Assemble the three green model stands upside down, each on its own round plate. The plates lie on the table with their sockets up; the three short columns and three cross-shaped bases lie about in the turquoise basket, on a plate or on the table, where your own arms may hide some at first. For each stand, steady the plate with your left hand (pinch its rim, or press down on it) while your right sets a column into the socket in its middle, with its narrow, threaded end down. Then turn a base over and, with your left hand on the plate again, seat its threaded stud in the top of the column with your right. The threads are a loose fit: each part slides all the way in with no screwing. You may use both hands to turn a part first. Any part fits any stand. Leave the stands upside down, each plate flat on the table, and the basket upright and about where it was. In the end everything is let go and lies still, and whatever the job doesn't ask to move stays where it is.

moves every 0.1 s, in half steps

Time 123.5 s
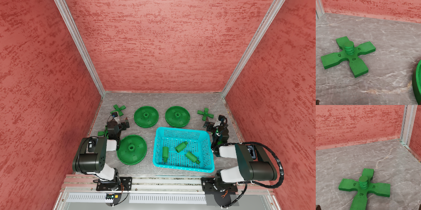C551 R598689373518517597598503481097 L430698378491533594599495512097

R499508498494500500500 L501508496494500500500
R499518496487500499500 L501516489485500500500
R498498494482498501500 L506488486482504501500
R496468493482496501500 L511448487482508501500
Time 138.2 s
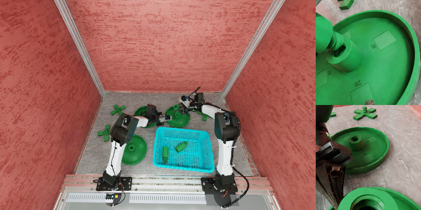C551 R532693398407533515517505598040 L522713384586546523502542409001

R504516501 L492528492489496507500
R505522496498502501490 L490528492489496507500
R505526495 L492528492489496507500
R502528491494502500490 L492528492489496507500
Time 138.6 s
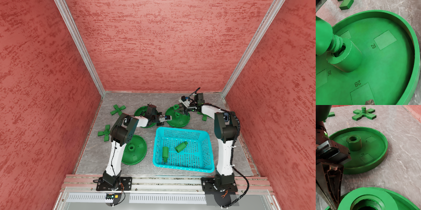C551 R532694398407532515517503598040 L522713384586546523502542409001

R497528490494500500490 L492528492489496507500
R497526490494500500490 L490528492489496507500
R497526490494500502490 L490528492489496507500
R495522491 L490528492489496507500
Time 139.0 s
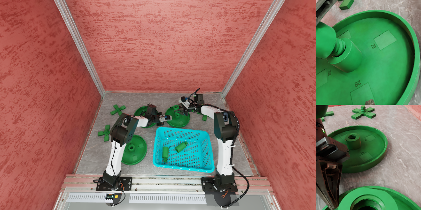C551 R532696398407532516518504598040 L522713384586546523502542409001

R493520491497500503490 L492528492489496507500
R494518493 L492528492489496507500
R496516493499500502490 L492528492489496507500
R501514496501500504490 L490528492489496507500
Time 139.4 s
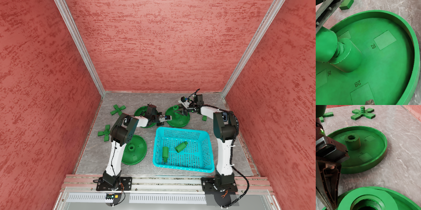C551 R531697399406531516518504598040 L522713384586546523502542409001

R505514496504500507490 L490528492489496507500
R509516493503500512490 L492528492489496507500
R511516493504500514490 L492528492489496507500
R511516493502500516490 L492528492489496507500
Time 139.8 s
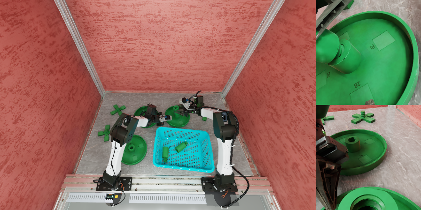C551 R532697398405526517518502598040 L522713384586546523502542409001

R510512491503498518490 L490528492489496507500
R510510491502498516490 L490528492489496507500
R510510491502498516490 L492526492489496507500
R510508491502500514490 L492526492489496507500
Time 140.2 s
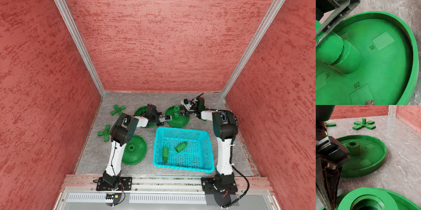C551 R533698398403517517517501599040 L522713384586546523502542409001

R509508489502500514490 L492526492489496507500
R509508489502500514490 L492526492489496507500
R509508489502498514490 L492526492489496507500
R509508489501498512490 L492526492489496507500
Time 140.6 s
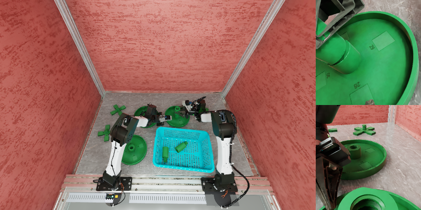C551 R534699398402510517517499599040 L522713384586546523502542409001

R509508489501500512490 L490526492489496507500
R509506489501500512490 L490526492489496507500
R509508489501500512490 L490526492489496507500
R509510489499500511490 L492526492489496507500
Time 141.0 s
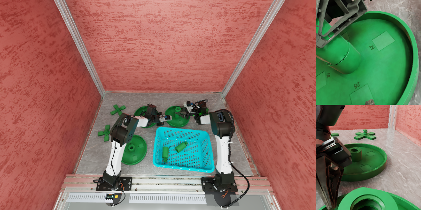C551 R535700397401504516516498599040 L522713384586546523502542409001

R509508489499500511490 L492526492489498507500
R509508489498502509490 L492526492489498507500
R509510489498502509490 L492526492489496507500
R508510490497502505490 L492526492491496507500
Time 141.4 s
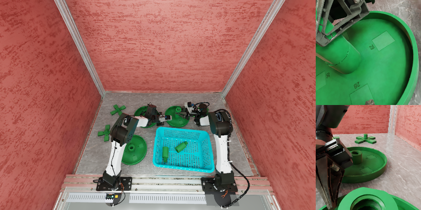C551 R535700397401500516516497599040 L522713384586546523502541409001

R506510492 L492526492491496507500
R506512492494502502490 L490526492491496507500
R506512492492502502490 L492526492491496507500
R506512492494502500490 L492526492489496507500
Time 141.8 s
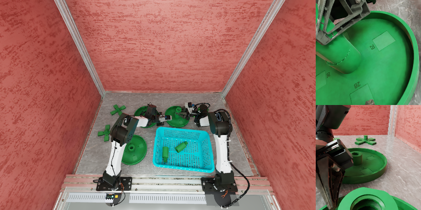C551 R536700397401498516516496599040 L522713384586546523502541409001

R505512495494502500490 L492526492489498507500
R503512495494500500490 L490526492491496505500
R503512497492500500490 L492524492491498505500
R501512498492500500490 L493524491491498505500
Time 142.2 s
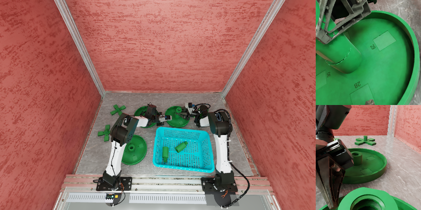C551 R536700396401498517517496599040 L522713384586546523502541409001

R501512498492500500490 L493526491491498505500
R501512498494500500490 L493524491491498507500
R501512498494500500490 L493524491491498507500
R501510498494500500517 L493524491491498507500
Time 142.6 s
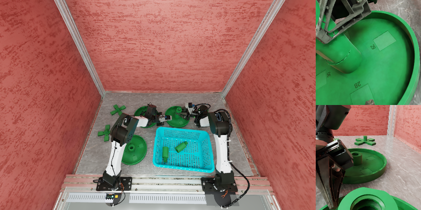C551 R536700396401498517517496598040 L522713384586546522502541409001

R501510498494500500517 L492524492491496505500
R499510498494500500516 L492524492491496505500
R500498508 L492526492491498507500
R501492510506502500500 L492526492491498507500
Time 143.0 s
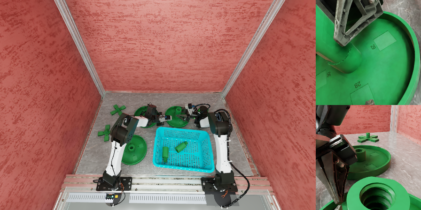C551 R536702395401499516516502599055 L522713384586546522502541409001

R501490510506502500500 L492524492491498507500
R501490510506502500512 L493524491491498505500
R500490508506502500512 L493524491491498505500
R500490508506502500507 L493524491491498507500
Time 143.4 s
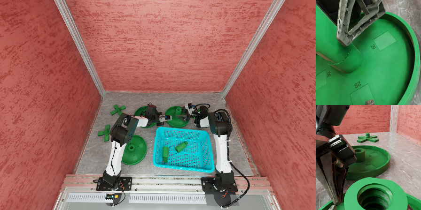C551 R536702395401499516516501599067 L522713384586546522502541409001

R500492506 L493524491491496507500
R499494504 L493524491491496507500
R501496502 L492524492491496507500
R501488502506500500500 L495504504500498500500
R502480501508500500500 L500484515509500495500
R510474499506500500500 L500472515513500494500
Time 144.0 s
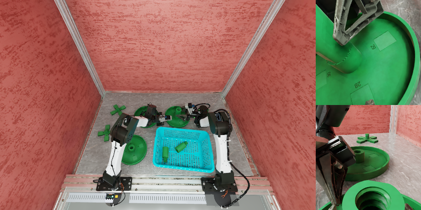C551 R536702396401499516516500599067 L522713384586546522502541409001

R515468496 L500462516515500494500
R529456492 L493446512511500495500
R538442487 L488428508507500496500
R549422480498494501500 L455424517490488503500
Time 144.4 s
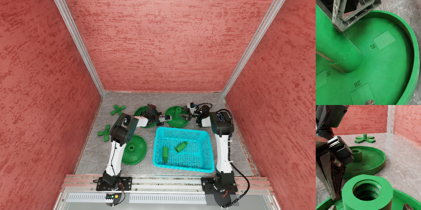C551 R540701396402499517517500598067 L522713384586546522501541409001

R554408477492492502500 L426418526475478509500
R556414478498494501500 L389410549461464511500
R558428478506496498500 L365402566455452510500
R544452478508498498500 L349388562455446508540
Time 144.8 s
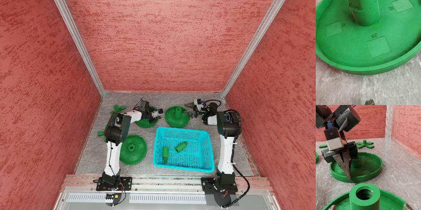C551 R551689395402498517517499598067 L502712390575562523517515403010

R532464479506500498500 L344382545453446509540
R513472480 L343384516449446510538
R502474483 L343390493447446512517
R499472488 L339398465447448519509
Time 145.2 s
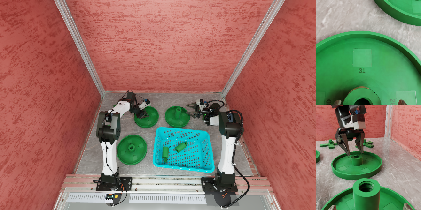C551 R553689394402499518518499598067 L475706394561576521545487412056

R499472488 L338402447447452525500
R499472488 L336408431452464536500
R499472488 L335416419454474546500
R499476490 L337440412456492558500
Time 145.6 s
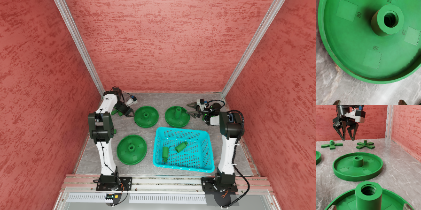C551 R553687393401499517517498598067 L448697386542591508566475429056

R500486494 L338464408456506566500
L337480418466518572500
R500504500 L332482426476526577500
R501504502 L348474430489528574500
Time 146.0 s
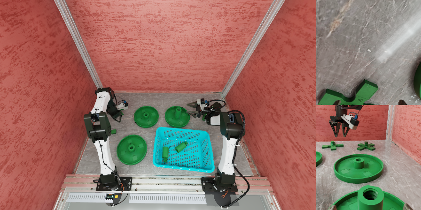C551 R553685393401499517517497599067 L424699373509598484570482430056

L366470429498528569500
L409462440506522550500
L438444469518516536500
L462442506527510522500
